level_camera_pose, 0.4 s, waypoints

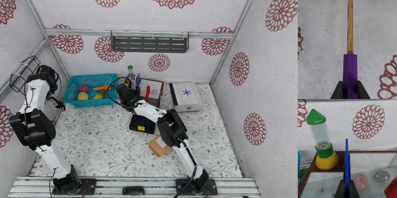R -76 683 675, 19 26 95, 98 1 -19, 5. L -606 644 501, -78 63 -6, 8 0 -100, 18. Camera 881, 1 77 64, 100 -2 0
R481671419519526595598501481005 L349661375422563494508500400018

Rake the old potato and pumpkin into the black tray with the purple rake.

R481677419520525595598500480000 L349658375422563494508500400004
